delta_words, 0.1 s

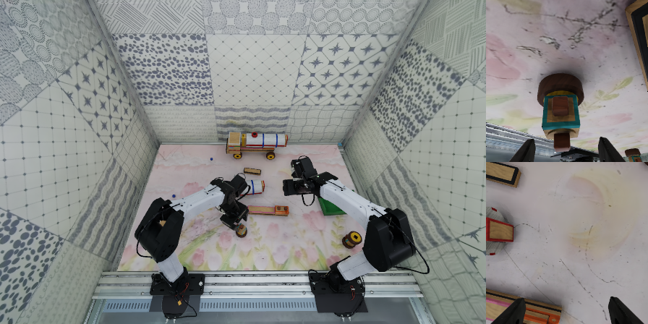R 228 772 473, -13 88 46, 99 7 13, 70. L -8 818 321, 32 93 -18, 61 -6 79, 54. Camera 894, 0 78 63, 100 0 0

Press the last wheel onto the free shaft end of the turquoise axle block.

R right 10 down 7 away 33 tipaway 1 ccw 3 close 1 L left 2 up 17 away 1 tipaway 1 tipright 1 open 1
